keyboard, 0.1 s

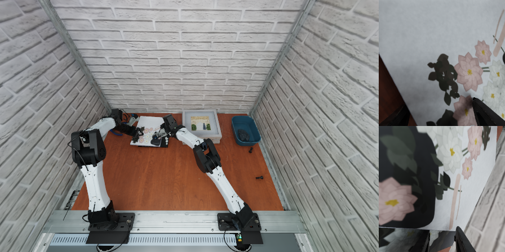R -180 762 590, -52 65 55, -43 -76 49, 33. L -360 770 561, 42 85 32, 86 -25 -45, 76. Camera 802, 1 78 63, 100 -1 0

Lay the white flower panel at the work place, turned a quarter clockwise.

R> r1 x1 L> d1 r1 e1 x1
